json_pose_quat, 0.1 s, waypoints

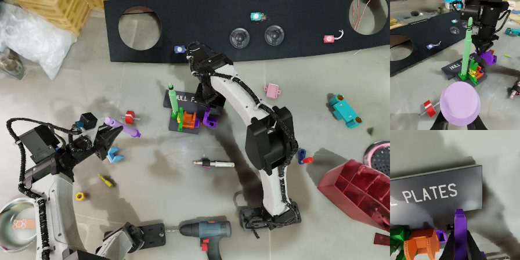R 413 -90 83, 1 -3 -100, -44 -90 3, 11. L 325 211 225, 58 -74 -35, -79 -62 0, 22. Camera 87 17 829, 30 -5 -95, -15 -99 0
{"right": {"position": [0.413, -0.090, 0.083], "rotation": [0.016, 0.975, -0.224, 0.008], "gripper": 0.011}, "left": {"position": [0.325, 0.211, 0.225], "rotation": [0.252, 0.738, -0.358, 0.513], "gripper": 0.022}}

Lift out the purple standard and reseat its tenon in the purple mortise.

{"right": {"position": [0.411, -0.089, 0.107], "rotation": [0.005, 0.975, -0.220, 0.018], "gripper": 0.000}, "left": {"rotation": [0.251, 0.736, -0.360, 0.515], "gripper": 0.000}}
